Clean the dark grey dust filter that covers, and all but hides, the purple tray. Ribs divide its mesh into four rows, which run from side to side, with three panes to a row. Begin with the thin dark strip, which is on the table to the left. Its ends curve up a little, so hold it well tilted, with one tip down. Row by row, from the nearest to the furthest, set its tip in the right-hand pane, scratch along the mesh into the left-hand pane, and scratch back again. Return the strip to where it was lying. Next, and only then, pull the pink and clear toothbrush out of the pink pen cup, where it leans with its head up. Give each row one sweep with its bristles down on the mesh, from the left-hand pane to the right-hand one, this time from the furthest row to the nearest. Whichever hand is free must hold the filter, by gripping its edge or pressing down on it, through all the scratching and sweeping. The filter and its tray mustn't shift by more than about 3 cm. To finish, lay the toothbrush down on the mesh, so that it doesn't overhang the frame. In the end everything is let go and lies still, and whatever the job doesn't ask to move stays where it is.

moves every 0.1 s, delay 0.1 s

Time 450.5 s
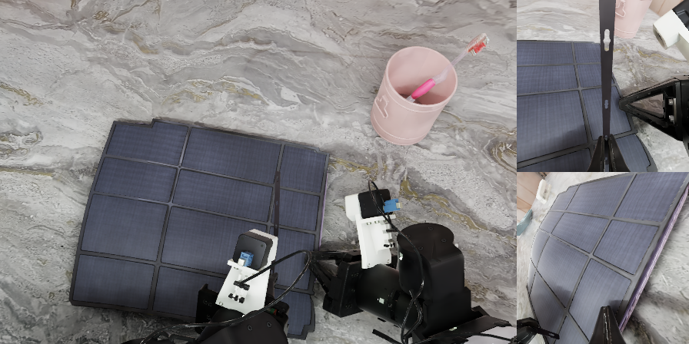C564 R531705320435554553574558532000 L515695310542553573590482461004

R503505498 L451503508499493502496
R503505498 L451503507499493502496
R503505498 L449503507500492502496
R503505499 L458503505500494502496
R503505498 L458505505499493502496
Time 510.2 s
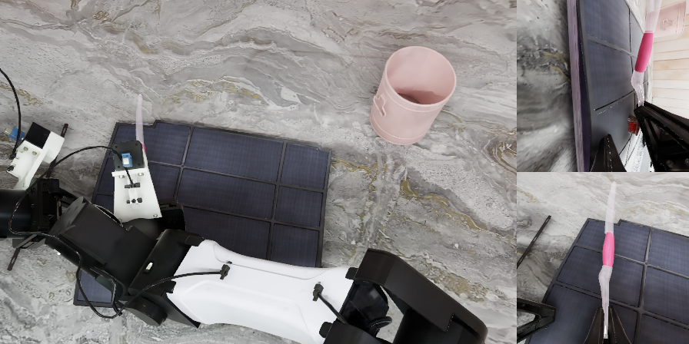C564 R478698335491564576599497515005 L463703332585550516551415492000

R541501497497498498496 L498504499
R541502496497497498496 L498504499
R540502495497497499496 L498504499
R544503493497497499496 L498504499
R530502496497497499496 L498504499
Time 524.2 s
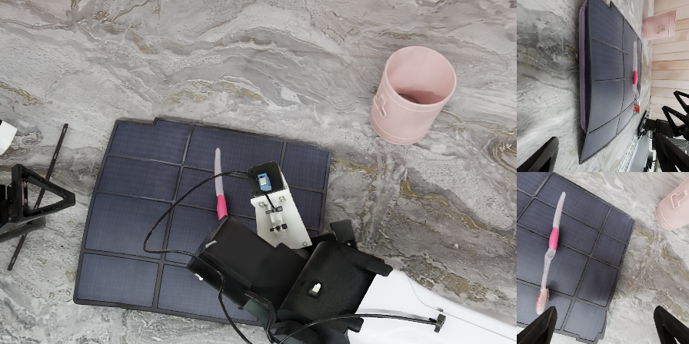C564 R524679316510578562594473519092 L450692329583553517555416495092

R508465514509500507500 L502453511517504490500
R506464514510500508500 L504454514518504490500
R504464515510500509500 L504453518519503490500
R503466515510501509500 L503453519520502490500
R502468514510501508500 L503454520520502490500
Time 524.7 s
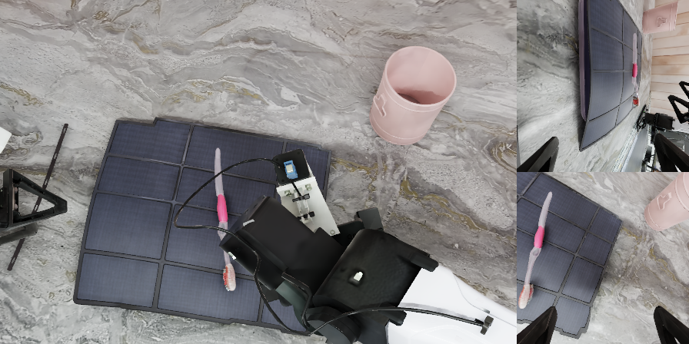C564 R530675317510579561594472521092 L449691326583554513555416495092

R500468514511501508500 L503454520520501490500
R498468514511501509500 L503455520519501490500
R498467515512501509500 L503455520519501489500
R499467515512501510500 L503456520519501489500
R497468515512501510500 L504456520519501490500
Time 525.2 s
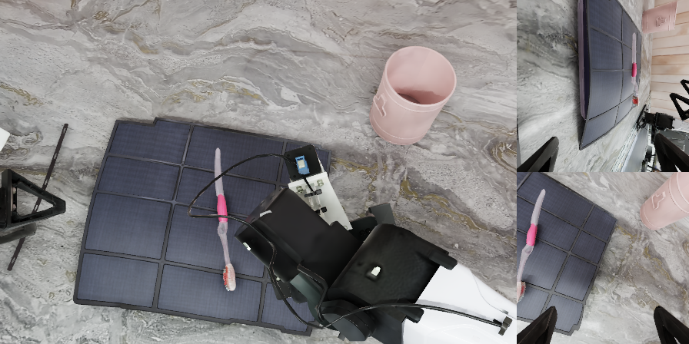C564 R533674317510579560593471522092 L449691326583554514555417495092

R495470515512502509500 L505458518518502489500
R494472514511502509500 L507467513513502490500
R493473514511502509500 L506480507508502490500
R493473514512502509500 L506489501503502492500
R492472515512502509500 L505493499501502494500
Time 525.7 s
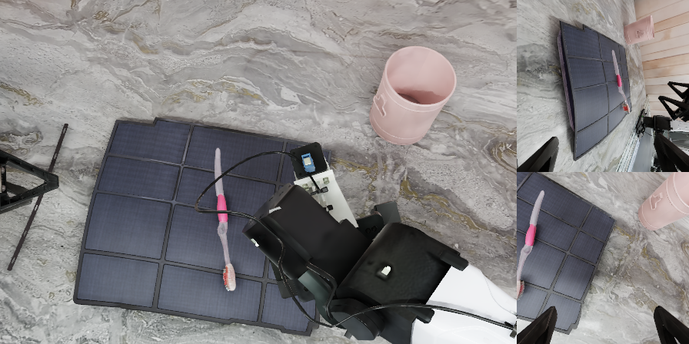C564 R534673317510579560593472522092 L449682331585548521551416481092

R493473515512502509500 L504496498500501496500
R493477514510502507500 L502498499
R495483511508501505500
R496491507505501502500
R499497503 L500502499
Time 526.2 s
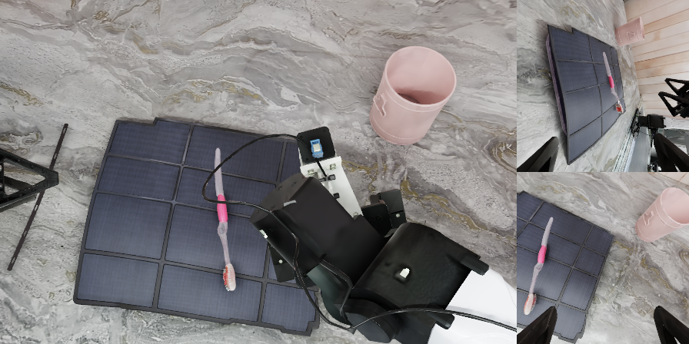C564 R532667320504574567596477519092 L450679331588543521547414479092

L500503499
L500503499
L500502499
L500502499
L500502499
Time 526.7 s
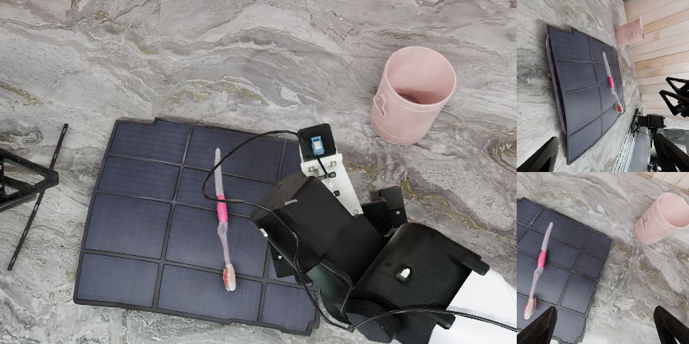C564 R532666321505573568596477518092 L450679331588543521547414479092

L500502499
L500502499
L500502499
L500502499
L500502499
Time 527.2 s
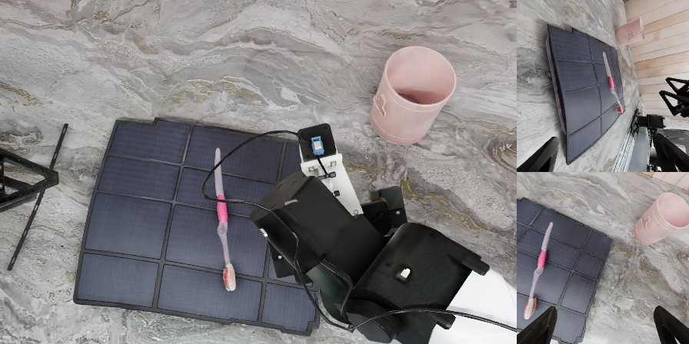C564 R532666321505573568596477518092 L450679331588543521547414480092

L500502499
L500502499
L500502499
hold
hold
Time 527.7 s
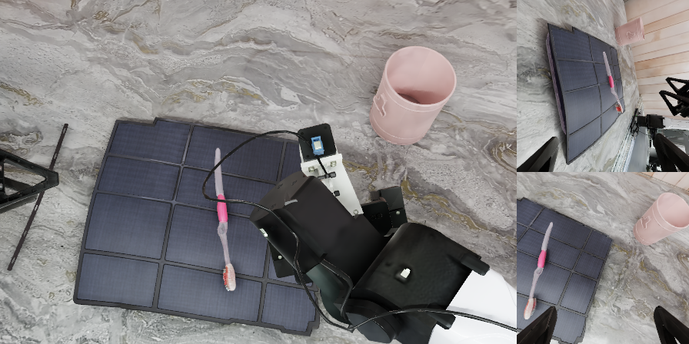C564 R532666321505573568596477518092 L450680331588543521547414480092

done
